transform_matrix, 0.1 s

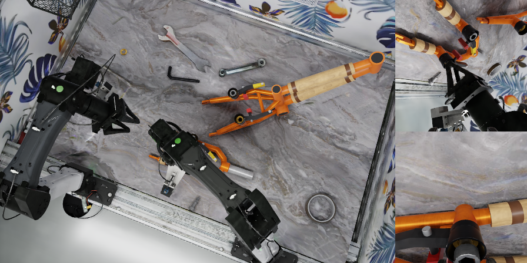R 173 29 85, 3 0 -100, 7 100 0, 33. L 197 190 230, 8 -69 -72, 66 -51 55, 39. Camera 15 -73 1181, 23 8 -97, 35 -94 0
right matrix: -0.997 0.074 0.028 0.173 0.074 0.997 -0.004 0.029 -0.028 -0.002 -1.000 0.085; gripper: 0.033
left matrix: 0.745 0.662 0.082 0.197 0.524 -0.505 -0.686 0.190 -0.413 0.554 -0.723 0.230; gripper: 0.039

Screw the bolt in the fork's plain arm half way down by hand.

right matrix: -0.996 0.083 0.009 0.171 0.083 0.997 -0.002 0.028 -0.009 -0.002 -1.000 0.082
left matrix: 0.745 0.662 0.083 0.197 0.524 -0.504 -0.687 0.190 -0.412 0.555 -0.722 0.230; gripper: 0.040
